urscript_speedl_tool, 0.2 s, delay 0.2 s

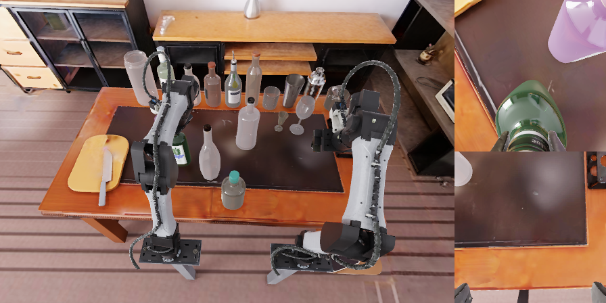R 324 598 436, 2 89 45, 100 1 -6, 93. L -197 696 573, -37 91 16, 48 5 87, 30. Camera 910, 1 82 57, 100 -1 0

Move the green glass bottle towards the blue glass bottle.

speedl(in_tool([0.000, 0.000, 0.000, 0.00, 0.00, 0.00]), a=5) # right
rq_move(0) # right
speedl(in_tool([-0.013, 0.008, 0.012, 0.01, -0.03, 0.01]), a=5) # left
rq_move(255) # left
